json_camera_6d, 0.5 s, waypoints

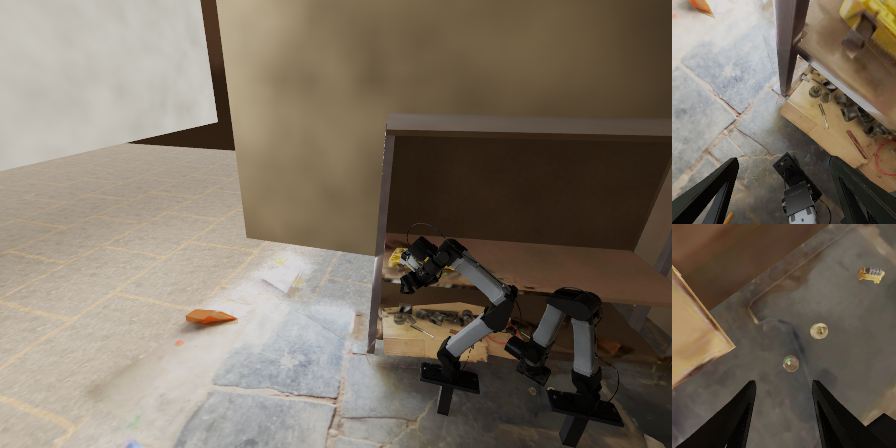R 811 627 1355, 39 65 65, 66 30 -69, 59. L 285 238 1236, -29 61 74, 83 -22 51, 92. Camera 1232, 0 -91 -42
{"right": {"position": [0.811, 0.627, 1.355], "rotation": [0.640, -0.702, 0.312, 0.661, 0.297, -0.689], "gripper": 0.059}, "left": {"position": [0.285, 0.238, 1.236], "rotation": [-0.469, -0.762, 0.446, 0.834, -0.215, 0.508], "gripper": 0.092}}

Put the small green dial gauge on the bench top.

{"right": {"position": [0.826, 0.657, 1.368], "rotation": [0.683, -0.705, 0.191, 0.563, 0.341, -0.753], "gripper": 0.059}, "left": {"position": [0.285, 0.238, 1.236], "rotation": [-0.468, -0.763, 0.447, 0.834, -0.215, 0.507], "gripper": 0.092}}
